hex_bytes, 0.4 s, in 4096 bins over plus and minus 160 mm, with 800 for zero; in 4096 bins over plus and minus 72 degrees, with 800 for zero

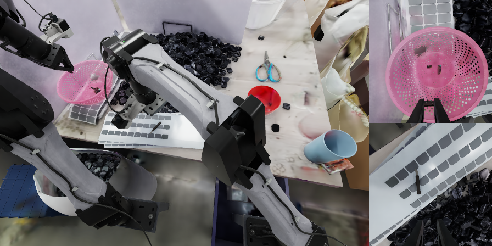R -148 443 273, -14 98 11, -75 -17 64, 20. L -422 371 406, 6 96 28, 93 5 -35, 15. Camera 553, -7 90 44, 100 8 0

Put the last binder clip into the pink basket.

7FE7F38158047F4802C4F7F67FB80A7FF7FE800DDD
